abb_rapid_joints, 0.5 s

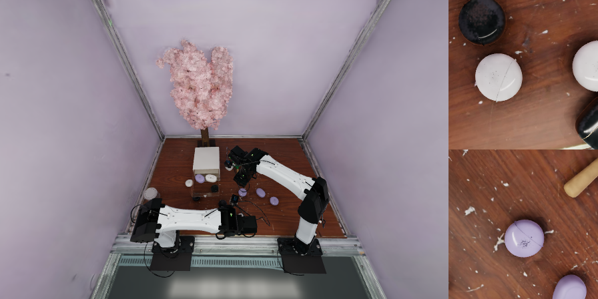R joints 47 106 99 -74 3 -7, 267 -33 168, 15 7 -99, 80 -60 8, 45. L joints -86 89 67 -68 -23 -68, 85 44 124, 38 2 -92, -27 -95 -13, 60. Camera -116 50 876, 64 2 -77, 1 -100 -1
T_ROB_R: MoveAbsJ [46.6,106.2,99.3,-73.9,3.4,-7.3], vmax, fine, tool0;
T_ROB_R: g_MoveTo 44.7;
T_ROB_L: MoveAbsJ [-85.9,88.7,67.5,-67.8,-22.6,-67.5], vmax, fine, tool0;
T_ROB_L: g_MoveTo 60.4;

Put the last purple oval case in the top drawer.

T_ROB_R: MoveAbsJ [39.4,96.3,83.3,-64.9,1.7,-5.4], vmax, fine, tool0;
T_ROB_R: g_MoveTo 43.5;
T_ROB_L: MoveAbsJ [-86.0,92.5,70.3,-61.7,-16.9,-57.1], vmax, fine, tool0;
T_ROB_L: g_MoveTo 61.4;
